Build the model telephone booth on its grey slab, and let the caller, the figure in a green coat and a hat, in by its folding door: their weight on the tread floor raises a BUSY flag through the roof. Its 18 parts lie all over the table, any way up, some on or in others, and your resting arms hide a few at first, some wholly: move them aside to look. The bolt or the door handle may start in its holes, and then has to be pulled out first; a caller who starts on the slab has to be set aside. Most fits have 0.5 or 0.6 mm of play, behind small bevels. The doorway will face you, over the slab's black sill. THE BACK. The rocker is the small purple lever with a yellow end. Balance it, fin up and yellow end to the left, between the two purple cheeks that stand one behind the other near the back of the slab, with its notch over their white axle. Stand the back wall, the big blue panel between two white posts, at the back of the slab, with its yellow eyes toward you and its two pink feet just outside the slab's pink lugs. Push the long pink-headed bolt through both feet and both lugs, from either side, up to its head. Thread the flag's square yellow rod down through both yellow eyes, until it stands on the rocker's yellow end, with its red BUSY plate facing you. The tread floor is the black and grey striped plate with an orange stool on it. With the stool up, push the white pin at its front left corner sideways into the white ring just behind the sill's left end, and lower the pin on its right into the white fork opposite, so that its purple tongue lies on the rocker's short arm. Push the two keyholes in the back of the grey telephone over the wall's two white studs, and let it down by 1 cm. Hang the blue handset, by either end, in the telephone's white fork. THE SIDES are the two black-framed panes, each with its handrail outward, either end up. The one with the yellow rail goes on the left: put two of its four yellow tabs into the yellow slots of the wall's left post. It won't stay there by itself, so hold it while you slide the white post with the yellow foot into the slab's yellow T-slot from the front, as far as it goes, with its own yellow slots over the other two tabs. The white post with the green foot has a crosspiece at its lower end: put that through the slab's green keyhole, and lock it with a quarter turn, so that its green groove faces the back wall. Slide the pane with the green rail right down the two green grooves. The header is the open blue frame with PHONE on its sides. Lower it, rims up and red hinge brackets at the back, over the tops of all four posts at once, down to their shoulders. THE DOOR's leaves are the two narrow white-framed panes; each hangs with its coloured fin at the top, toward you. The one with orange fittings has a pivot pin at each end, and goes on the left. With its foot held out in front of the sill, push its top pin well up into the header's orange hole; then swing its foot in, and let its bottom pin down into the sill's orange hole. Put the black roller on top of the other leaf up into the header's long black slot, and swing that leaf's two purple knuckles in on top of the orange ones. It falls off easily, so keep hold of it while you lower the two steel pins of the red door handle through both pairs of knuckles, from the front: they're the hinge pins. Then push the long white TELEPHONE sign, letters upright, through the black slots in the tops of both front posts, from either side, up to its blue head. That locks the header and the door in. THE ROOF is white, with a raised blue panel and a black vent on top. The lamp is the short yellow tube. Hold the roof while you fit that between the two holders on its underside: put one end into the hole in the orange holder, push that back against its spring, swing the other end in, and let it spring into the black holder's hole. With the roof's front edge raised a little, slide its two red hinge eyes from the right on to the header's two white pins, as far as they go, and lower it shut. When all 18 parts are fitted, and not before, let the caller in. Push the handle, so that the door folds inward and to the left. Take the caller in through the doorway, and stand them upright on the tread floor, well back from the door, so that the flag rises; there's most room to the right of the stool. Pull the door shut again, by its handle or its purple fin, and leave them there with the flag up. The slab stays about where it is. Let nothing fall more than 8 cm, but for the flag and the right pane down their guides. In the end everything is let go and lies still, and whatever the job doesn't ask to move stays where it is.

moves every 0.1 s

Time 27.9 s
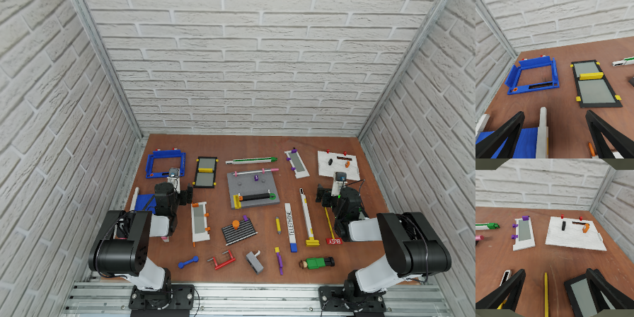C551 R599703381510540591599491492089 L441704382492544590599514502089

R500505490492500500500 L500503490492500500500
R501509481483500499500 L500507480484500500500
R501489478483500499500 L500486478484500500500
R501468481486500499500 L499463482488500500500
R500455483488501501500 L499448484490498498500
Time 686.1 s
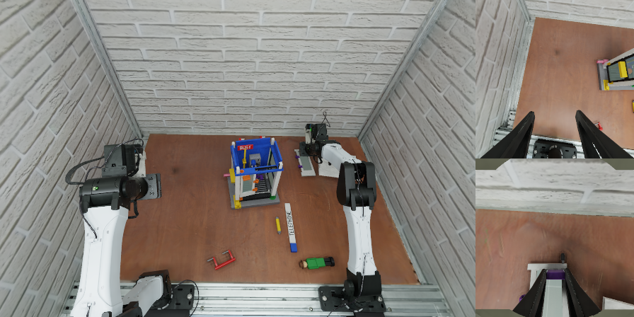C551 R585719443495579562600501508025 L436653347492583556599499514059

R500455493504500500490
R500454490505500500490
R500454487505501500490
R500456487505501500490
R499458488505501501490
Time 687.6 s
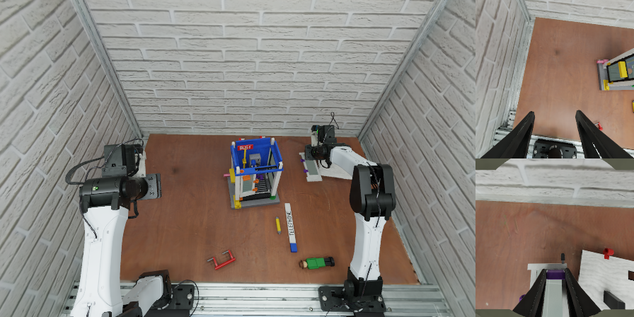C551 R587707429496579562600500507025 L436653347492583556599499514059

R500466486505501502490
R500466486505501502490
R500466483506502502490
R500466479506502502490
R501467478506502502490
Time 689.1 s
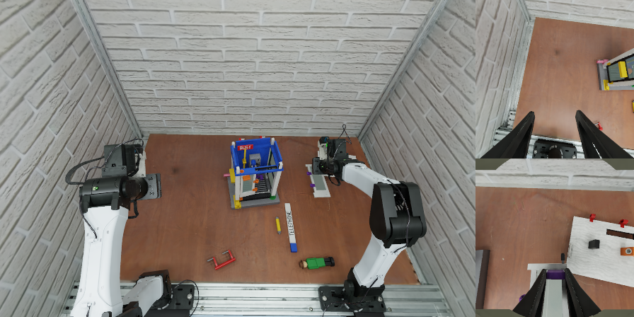C551 R589701406496578563600500506025 L436653347492583556599499514059

R501481483505502502490
R501482483505502502490
R501481484505502502490
R501481484505502502490
R501481484505502502490
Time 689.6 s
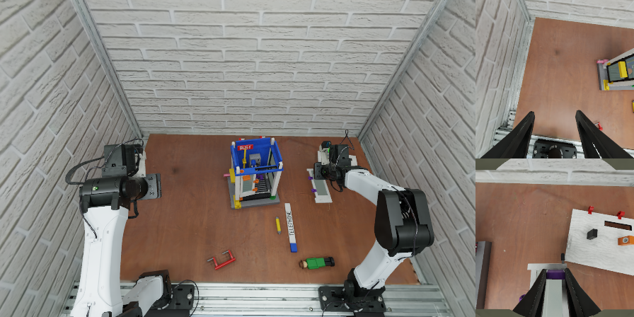C551 R590701400496577563600500505025 L436653347492583556599499514059

R501483483505502502490
R502484484505502502490
R502483484505502502490
R502483483506502502490
R502486476507503502490
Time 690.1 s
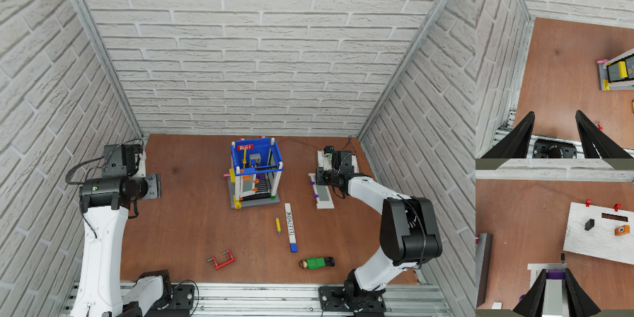C551 R591701393497576565600500505025 L436653347492583556599499514059

R503489468507503502490
R505494470507503502490
R506496477507502502490
R507497486507502502490
R507499489506502502490
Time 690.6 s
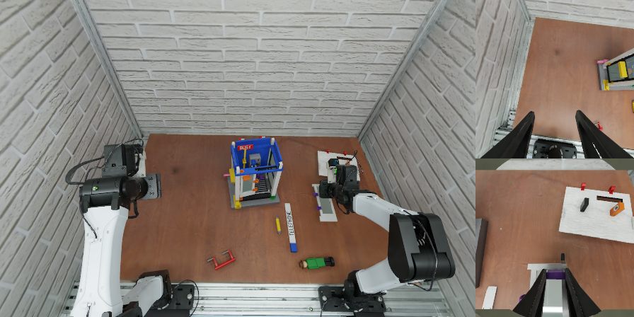C551 R594705383498575566600500502025 L436653347492583556599499514059

R505499491506501502490
R504498492507501502490
R502499495507500502490
R500500498507500502490
R498502501507499502490
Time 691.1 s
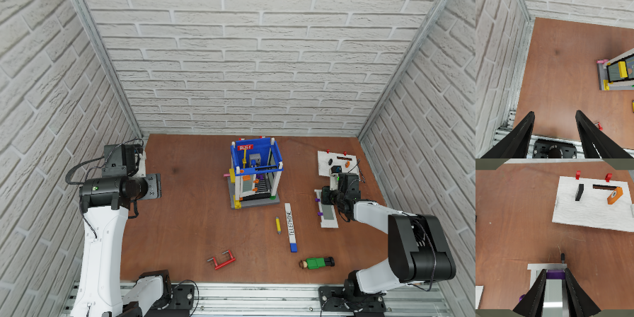C551 R596710379500574567600501499025 L436653347492583556599499514059

R497506502506499502490
R497506501504499502490
R496506499502499502490
R496502498502499502490
R496503497501499501490
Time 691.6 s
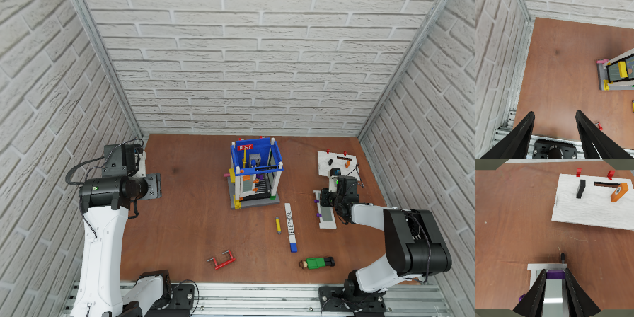C551 R596714380500572569600501499025 L436653347492583556599499514059

R496506494499498501490
R496507494
R496507493498499502490
R496507493
R496504494
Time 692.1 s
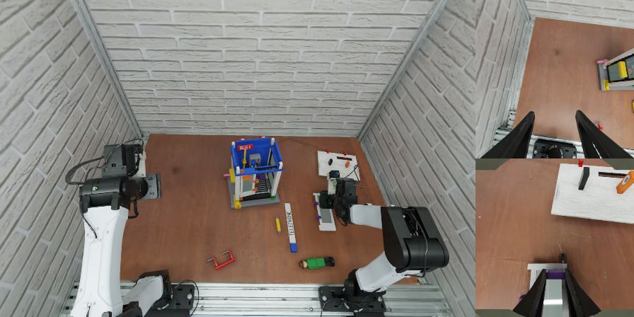C551 R596717379500574568600501499025 L436653347492583556599499514059

R496501495
R496499496
R496498497
R496498497
R496499496
R497498497
R498498498
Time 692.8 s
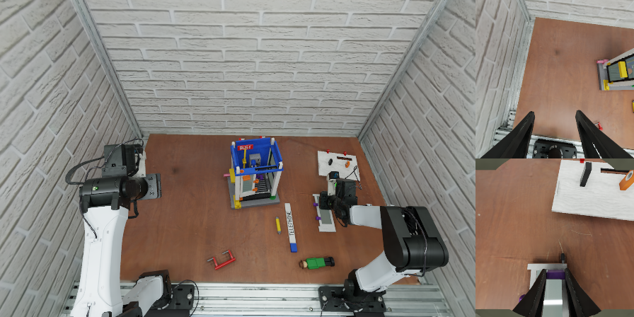C551 R596718378499574567600501500025 L436653347492583556599499514059

R498498498
R498498498
R499498498
hold
hold
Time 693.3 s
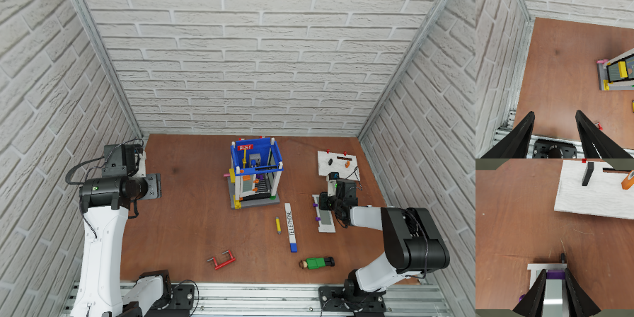C551 R595717378498574568600503501025 L436653347492583556599499514059

hold
hold
R501502501
R501505501
R501507501
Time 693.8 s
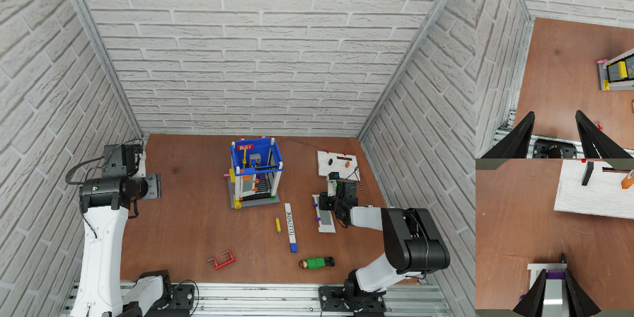C551 R595717377498574568600503501025 L436653347492583556599499514059

R501509502
R501512502500500498490
R502514502
R500500500500500500490
R500500500
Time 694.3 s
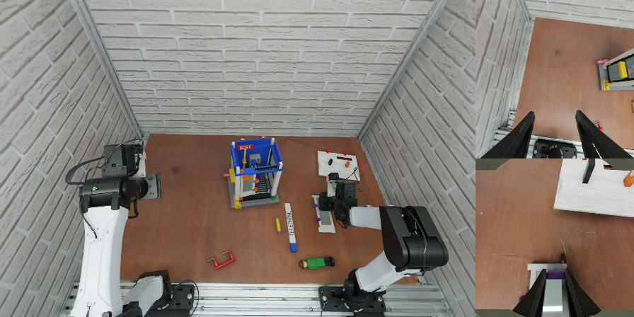C551 R595719377498574568600503501026 L436653347492583556599499514059

hold
hold
hold
hold
R500501500500500500522
R500501500500500500522
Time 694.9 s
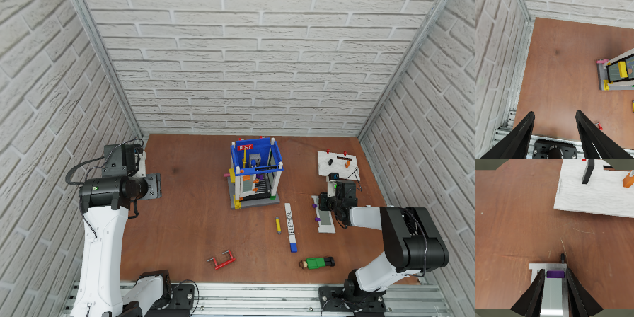C551 R595718377498574568600503501038 L436653347492583556599499514059

R500501500500500500516
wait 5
R500501496498500500500
R501501493497500500500
R500498490496500499500
R500494487496500499500
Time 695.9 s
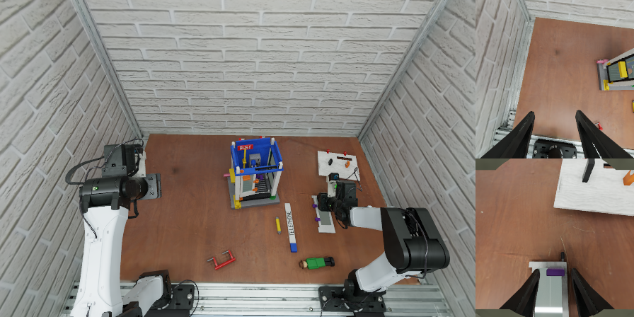C551 R595718376498574567600503500046 L436653347492583556599499514059

R501490485496500499500
R501489483495500500500
R500490478492501501500
R499491473490502501500
R488490470488502502482
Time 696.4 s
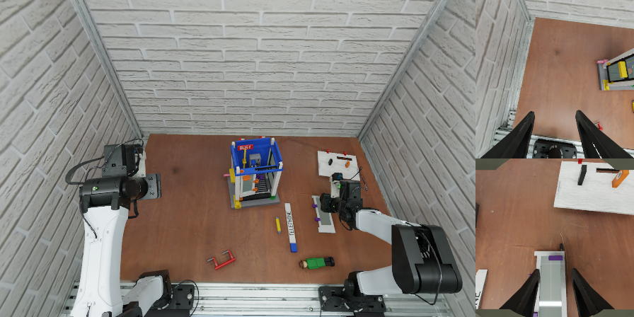C551 R595712371498576565600504499042 L436653347492583556599499514059

R477488469486501503482
R473489473487500503490
R472486475488500503500
R473485474488500502500
R470482473489499501500
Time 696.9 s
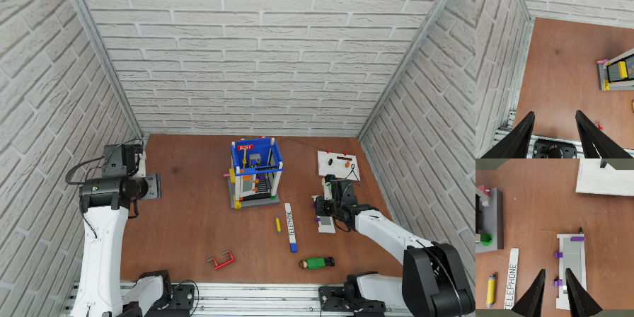C551 R583706362491583555600510502029 L436653347492583556599499514059

R470479472490499500500
R473479470490499500500
R475478469490499499500
R471473465490498499500
R465468462491496499500
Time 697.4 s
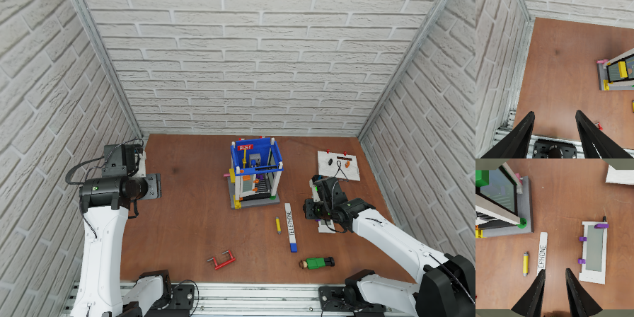C551 R570698354485587548599513508029 L436653347492583556599499514059

R463472470492496499500
R466479479493497499500
R468487488493499498500
R477494492494499496500
R474495493494499496500
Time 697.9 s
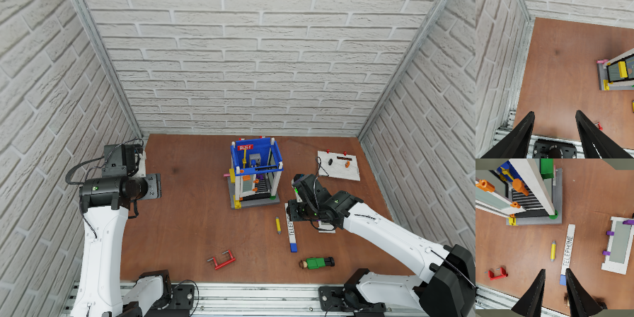C551 R551689346478589539597517516029 L436653347492583556599499514059

R471494493495498495500
R463494492495496495500
R462496490495496495500
R464499488495496494500
R468500487495497493500
